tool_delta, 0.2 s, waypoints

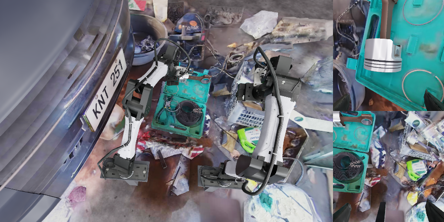R 342 640 435, 4 88 48, 100 0 -8, 92. L 63 854 717, 33 84 42, -1 45 -89, 92. Camera 1276, 1 87 49, 100 -1 0

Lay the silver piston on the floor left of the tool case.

L507492510502501507500
